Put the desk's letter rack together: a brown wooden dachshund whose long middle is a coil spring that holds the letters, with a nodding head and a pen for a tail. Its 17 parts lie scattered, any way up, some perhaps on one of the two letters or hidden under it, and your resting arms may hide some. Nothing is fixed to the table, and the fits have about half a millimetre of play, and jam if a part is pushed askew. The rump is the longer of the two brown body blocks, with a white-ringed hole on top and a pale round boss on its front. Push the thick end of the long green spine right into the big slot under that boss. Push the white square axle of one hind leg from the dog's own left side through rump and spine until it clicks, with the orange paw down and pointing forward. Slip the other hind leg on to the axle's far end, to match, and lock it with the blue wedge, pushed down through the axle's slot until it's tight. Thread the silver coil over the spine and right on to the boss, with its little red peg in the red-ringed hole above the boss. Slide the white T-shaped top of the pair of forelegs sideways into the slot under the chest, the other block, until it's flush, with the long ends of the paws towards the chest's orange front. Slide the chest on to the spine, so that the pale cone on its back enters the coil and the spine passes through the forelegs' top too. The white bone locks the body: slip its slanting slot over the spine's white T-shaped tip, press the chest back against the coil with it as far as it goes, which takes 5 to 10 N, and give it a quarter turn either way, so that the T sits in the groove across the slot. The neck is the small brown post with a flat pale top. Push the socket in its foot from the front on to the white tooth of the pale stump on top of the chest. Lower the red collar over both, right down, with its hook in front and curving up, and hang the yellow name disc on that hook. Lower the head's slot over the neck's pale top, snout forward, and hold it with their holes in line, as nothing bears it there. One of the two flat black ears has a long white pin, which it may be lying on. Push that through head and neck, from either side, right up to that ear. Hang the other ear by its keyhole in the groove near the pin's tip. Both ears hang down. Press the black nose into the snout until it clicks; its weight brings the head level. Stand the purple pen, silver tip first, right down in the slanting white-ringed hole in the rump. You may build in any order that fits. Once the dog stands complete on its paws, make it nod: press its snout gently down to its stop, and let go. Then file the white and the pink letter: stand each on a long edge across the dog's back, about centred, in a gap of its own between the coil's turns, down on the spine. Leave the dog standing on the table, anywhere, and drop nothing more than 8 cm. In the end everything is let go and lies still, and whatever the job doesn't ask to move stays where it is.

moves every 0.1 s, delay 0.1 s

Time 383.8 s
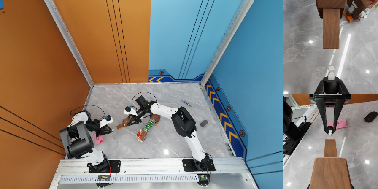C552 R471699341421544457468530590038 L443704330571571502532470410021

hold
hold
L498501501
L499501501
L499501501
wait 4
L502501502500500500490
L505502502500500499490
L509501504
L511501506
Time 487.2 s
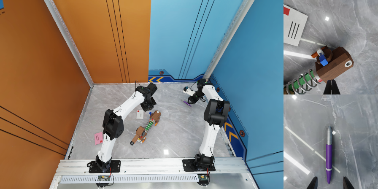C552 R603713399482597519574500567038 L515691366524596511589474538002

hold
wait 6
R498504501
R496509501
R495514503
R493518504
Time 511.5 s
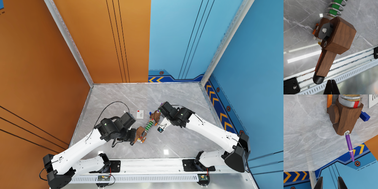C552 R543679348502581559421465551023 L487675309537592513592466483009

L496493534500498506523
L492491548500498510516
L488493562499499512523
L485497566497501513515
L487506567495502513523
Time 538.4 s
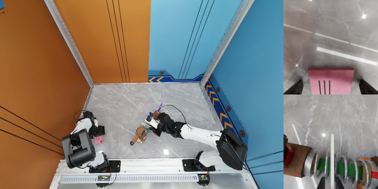C552 R511702336437571532544500590017 L415721327499600501596500529083

L500501499499499499495
L500501500499500500492
L500501499499500500492
L500501499499500500492
L500501499500500500492
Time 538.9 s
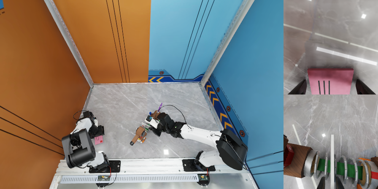C552 R511702336436571532544500590017 L415721327500600501596500529070

L500501499500500500492
L500501499500500500492
L500501499500500500492
L500501499499500500492
L500501499499500500492
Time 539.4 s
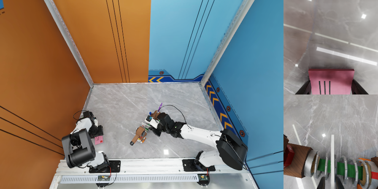C552 R511702336436570531544500590017 L415721328500600501596500529058

L500501499499500500495
L500501499500500500495
L500501499499500500506
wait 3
R500498501 L500497500
R501496502 L500493501500500500500
R501488502 L502483505502500500500
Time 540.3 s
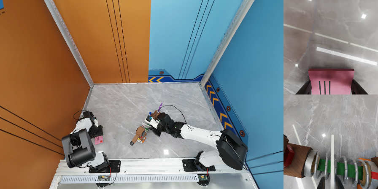C552 R511702336436570532544500590017 L415721328500600501596500529058

R502481502 L503473509503499499500
R504470501 L512466530511496496500
R506464499 L519462550519493494500
R501458506495505502500 L530462564525491489500
R496456512491510506500 L536463570527489485500
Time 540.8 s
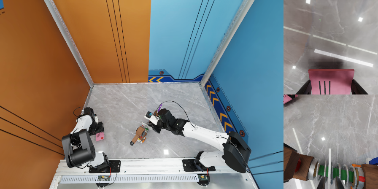C552 R509687338433566534544499590017 L419715336503600509595494531058

R487468524486516511500 L541463574528489482500
R480481531482520516500 L545462575529490479500
R475503538478521518500 L551463573527492476500
R472512543478522521500 L555462570526493474500
R471515546480522525504 L560460567525495471500
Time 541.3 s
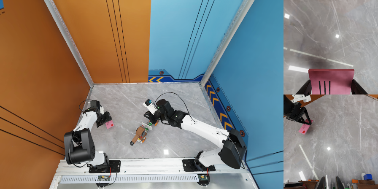C552 R501677350429559538560522577017 L436709358521591534587466536058

R469514546482521528500 L563458564524497470500
R470514542486518526505 L566457558522500468500
R471515538488515523500 L569455552521502467500
R474512529493510517500 L564455543519503469500
R476508523496506512500 L558454534517505472500
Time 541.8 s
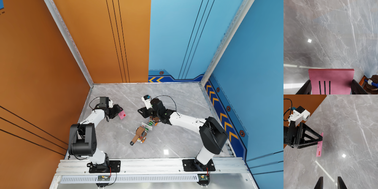C552 R490687364424549543565551556022 L459704374548573549570435529058

R482502516499504507500 L543460525514504478500
R487501512500502505500 L531466518511504483500
R493503508500502502500 L519471513509503488500
R496507506 L512476509508503492500
R497509504 L509478507507503494500
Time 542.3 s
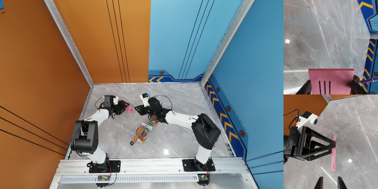C552 R486685367422543546563555555022 L469699379560561552558422524058

R498510504 L508480506507503495500
R498510504 L507481506507503496500
R499509503 L507481506507502497500
R500505502 L505483506506502497500
L504486505505502498500
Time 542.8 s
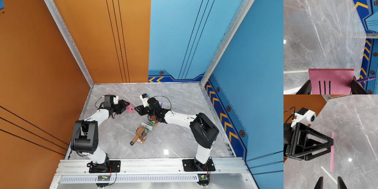C552 R486688368423545545563556554022 L470697380562558553556420521058

L502488504504501499500
L501490503504500500500
L500491503
L499492502
L499494502
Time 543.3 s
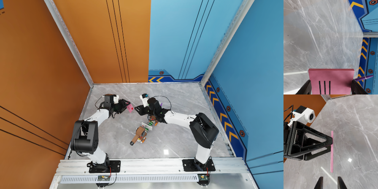C552 R486687368423544546564555553022 L471695380564555554555419518058

L499496501
hold
hold
hold
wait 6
R496502502
